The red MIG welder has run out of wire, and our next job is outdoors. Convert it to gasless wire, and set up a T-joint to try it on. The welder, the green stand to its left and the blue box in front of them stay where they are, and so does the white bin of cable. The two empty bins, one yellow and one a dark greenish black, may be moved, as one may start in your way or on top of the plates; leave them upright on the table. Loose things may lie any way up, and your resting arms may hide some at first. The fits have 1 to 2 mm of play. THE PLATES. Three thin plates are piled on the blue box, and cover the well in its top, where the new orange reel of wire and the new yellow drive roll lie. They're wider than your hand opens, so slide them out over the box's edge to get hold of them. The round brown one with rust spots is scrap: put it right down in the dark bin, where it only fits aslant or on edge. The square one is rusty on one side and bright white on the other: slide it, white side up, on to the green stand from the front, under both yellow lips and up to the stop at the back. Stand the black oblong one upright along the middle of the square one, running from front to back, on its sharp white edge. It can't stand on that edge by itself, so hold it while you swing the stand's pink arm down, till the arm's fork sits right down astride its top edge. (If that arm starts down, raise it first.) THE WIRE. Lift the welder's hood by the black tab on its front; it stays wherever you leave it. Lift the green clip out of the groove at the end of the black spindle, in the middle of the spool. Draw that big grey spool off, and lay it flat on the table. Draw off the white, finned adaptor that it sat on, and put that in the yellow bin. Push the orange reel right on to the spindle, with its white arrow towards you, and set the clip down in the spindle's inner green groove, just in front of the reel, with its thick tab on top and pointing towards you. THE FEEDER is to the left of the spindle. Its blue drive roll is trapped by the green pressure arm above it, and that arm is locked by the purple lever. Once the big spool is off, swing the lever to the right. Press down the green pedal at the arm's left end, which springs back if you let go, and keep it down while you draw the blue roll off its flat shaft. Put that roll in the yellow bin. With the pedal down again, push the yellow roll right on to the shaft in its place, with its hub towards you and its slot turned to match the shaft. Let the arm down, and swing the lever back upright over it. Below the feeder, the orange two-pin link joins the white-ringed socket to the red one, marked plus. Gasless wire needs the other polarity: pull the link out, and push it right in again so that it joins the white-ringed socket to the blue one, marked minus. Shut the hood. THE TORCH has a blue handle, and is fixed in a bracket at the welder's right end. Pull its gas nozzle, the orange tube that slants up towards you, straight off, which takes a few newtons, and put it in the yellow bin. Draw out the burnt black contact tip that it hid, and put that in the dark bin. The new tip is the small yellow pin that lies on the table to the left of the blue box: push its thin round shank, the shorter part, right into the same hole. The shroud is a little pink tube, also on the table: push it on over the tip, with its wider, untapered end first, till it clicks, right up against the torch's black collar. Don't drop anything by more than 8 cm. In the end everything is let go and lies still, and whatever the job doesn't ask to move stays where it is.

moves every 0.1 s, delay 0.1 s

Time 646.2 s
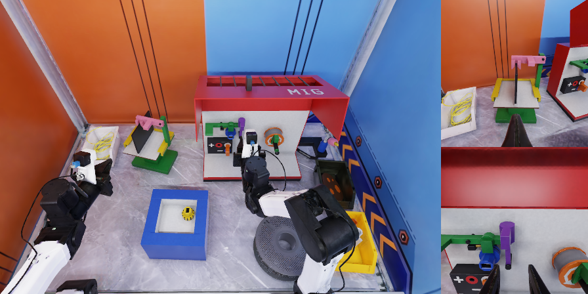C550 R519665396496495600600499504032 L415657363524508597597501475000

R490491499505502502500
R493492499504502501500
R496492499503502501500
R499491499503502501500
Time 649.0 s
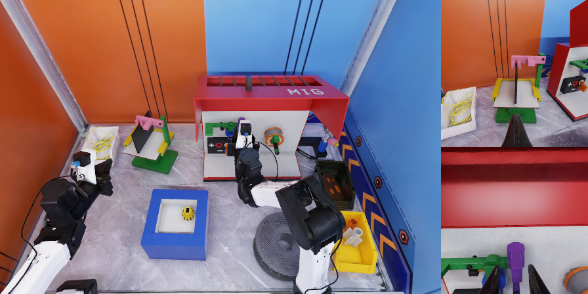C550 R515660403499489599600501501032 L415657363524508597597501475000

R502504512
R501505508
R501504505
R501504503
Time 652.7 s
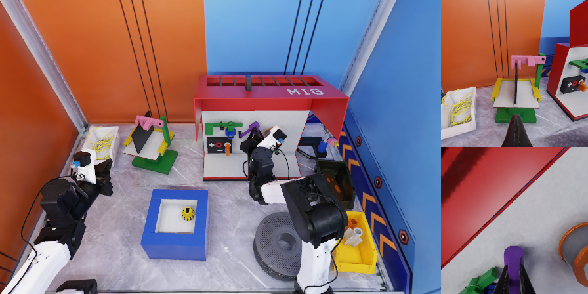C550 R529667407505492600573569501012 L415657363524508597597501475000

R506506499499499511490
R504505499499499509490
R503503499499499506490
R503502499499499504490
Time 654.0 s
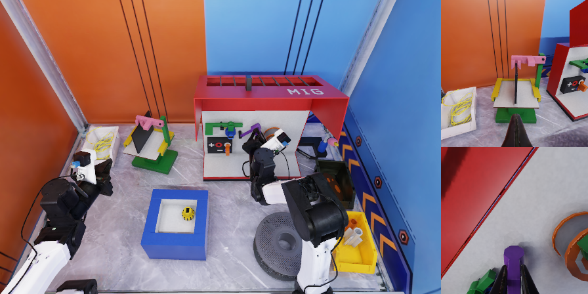C550 R531668407505494600563578502027 L415657363524508597597501475000

hold
R499499498
R500496498
R498496489 L513496507499504497500
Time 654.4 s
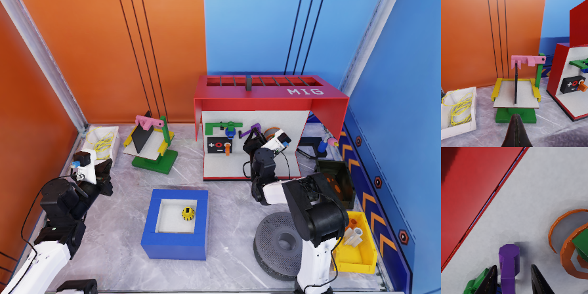C550 R531670407504496600563578501037 L415657363524508597597501475000

R496496480 L526493515497508493500
R497496481 L525491515498507493500
R497493482503500500500 L529484516499508491500
R499492483504501500500 L531480516500507490500
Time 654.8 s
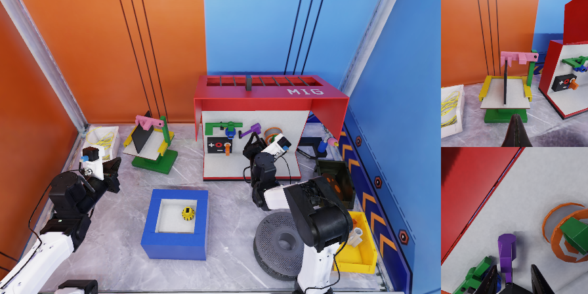C550 R530671402503498600564576500037 L421659366531512594595495469000

R500493480504502500500 L539479521499509488500
R496492483504502497500 L542482521499509487500
R493491487504501494500 L541484520498509487500
R492493490503502491500 L542484518498508487500
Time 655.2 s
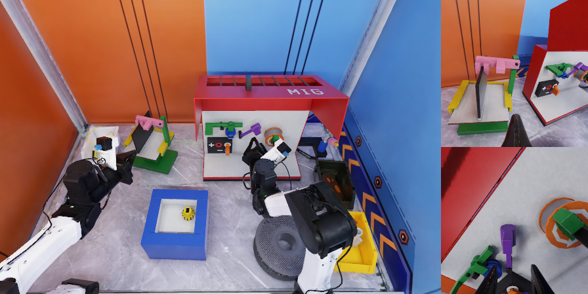C550 R529672397503498600566575500037 L433657372542513590590483460000

R491495494502502488500 L543483517498508487500
R489496498502502485500 L544484515498508488500
R488497500502502484500 L544487514498508488500
R487498502502502483500 L544489512497507488500
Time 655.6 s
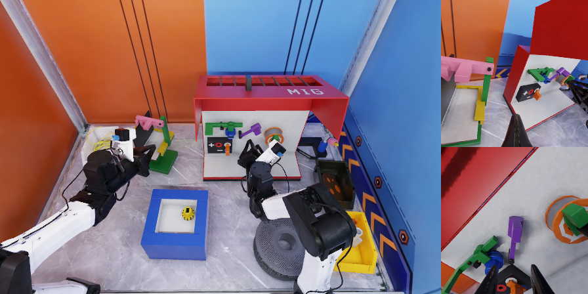C550 R526672395502498600574567500037 L447656377552513584583471453000

R486499504501502483500 L545491511497507488500
R485500506501502482500 L546490509497507489500
R485501507501502482500 L546491508497507489500
R485504506500501482500 L546492506496507489500
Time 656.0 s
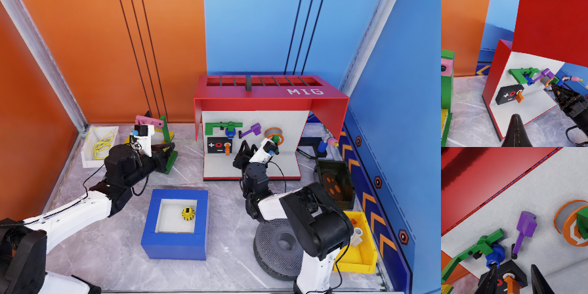C550 R522672394501497600583556501037 L460658380560513579577462449000

R485506506500501482500 L546493505496507490500
R484505506500501481500 L546495503496507490500
R483506506500502481500 L546496502496507490500
R483505505500502481500 L544498500496506491500
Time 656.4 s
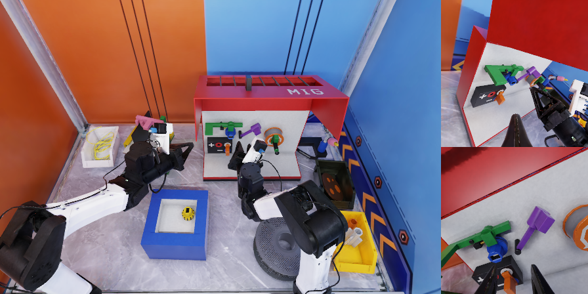C550 R517673395499498600592538502037 L477659381568513572568451445000

R482507505500501480500 L536497511496505492500
R482507505499501479500 L527495520497504492500
R486507505499502483500 L517493521499502494500
R488506504499502486500 L507493520500502496500
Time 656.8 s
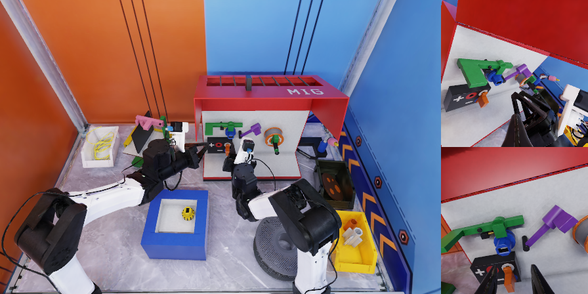C550 R512674395497498600598520504037 L488661384572513568562444445000

R491507504499502488500 L501492518501502497500
R492508505499502489500 L498490519502502497500
R492508505499502491500 L497493518
R493507505499501493500 L499496513
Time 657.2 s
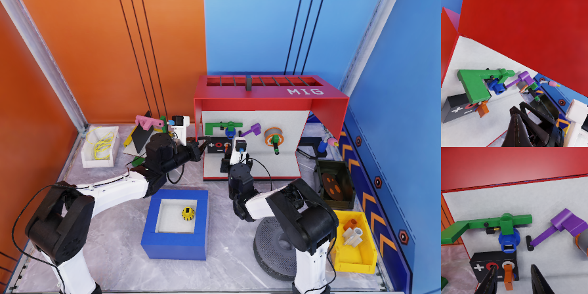C550 R509674394497498600600509504037 L488660389573511568560442445000

R493506504500501495500 L500496511
R494506505500501495500 L500496510
R493506505500501496500 L499497511
R493504505500501496500 L499498511
